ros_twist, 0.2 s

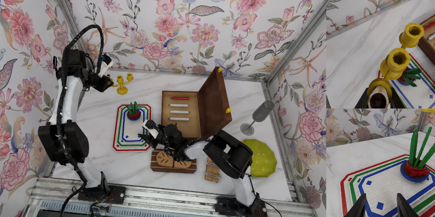R 280 161 87, 34 91 -25, 93 -36 -2, 41. L 442 333 245, 57 -33 -75, -49 -87 1, 27. Camera -101 41 899, 54 4 -84, 9 -100 2

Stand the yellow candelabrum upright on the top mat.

right_twist: {linear: {x: 0.000, y: -0.001, z: 0.007}, angular: {x: -0.01, y: 0.01, z: 0.02}}
right_gripper: {position: 0.040}
left_twist: {linear: {x: -0.132, y: -0.051, z: 0.052}, angular: {x: 0.06, y: 0.01, z: 0.42}}
left_gripper: {position: 0.014}
